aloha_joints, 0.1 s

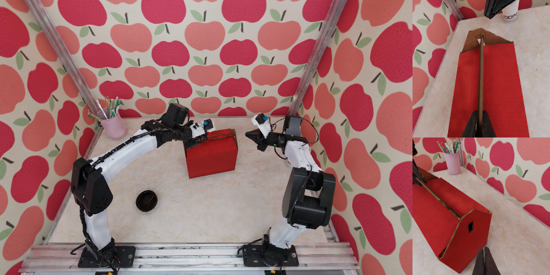R joints -14 94 68 -20 -61 -43, 420 -255 217, 54 76 -36, 82 -57 1, 0. L joints -37 110 102 -34 20 40, 393 -67 232, 35 -69 -63, -93 -18 -32, 5. Camera -139 -82 861, 65 1 -76, -1 -100 -2
[-0.643, 1.928, 1.787, -0.586, 0.354, 0.706, 0.06, -0.236, 1.634, 1.193, -0.357, -1.057, -0.746, 0.00]

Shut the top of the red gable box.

[-0.589, 2.031, 1.959, -0.780, 0.512, 0.648, 0.00, -0.236, 1.634, 1.193, -0.357, -1.057, -0.746, 0.00]
